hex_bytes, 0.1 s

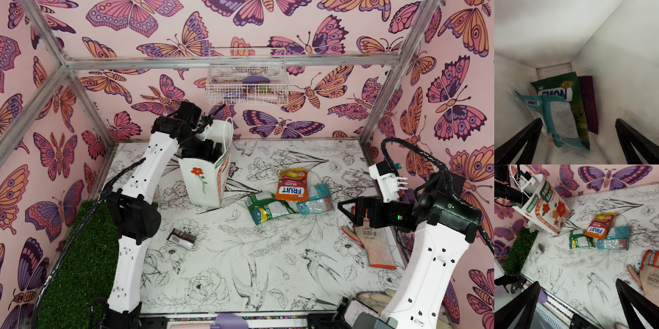R 267 584 340, -53 62 58, 85 42 32, 94. L -136 710 609, 34 88 32, 91 -22 -36, 93. Camera 898, 0 78 63, 100 0 0

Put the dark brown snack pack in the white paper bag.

80080080080080080000081E81E7CE7C282678B001
